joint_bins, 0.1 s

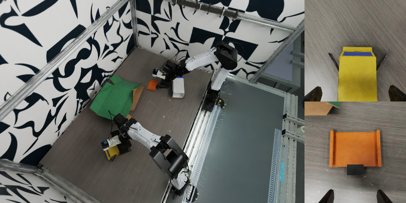R joints 10 92 48 -17 1 1, 360 -242 50, 49 7 -87, 14 -99 0, 56. L joints -17 107 74 -44 -34 -68, 393 286 79, 32 48 -81, 83 -56 0, 92. Camera 127 384 944, 22 -45 -87, -90 -44 0

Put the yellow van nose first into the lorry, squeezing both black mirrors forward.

128 131 127 132 128 128 154 129 129 126 132 128 129 254
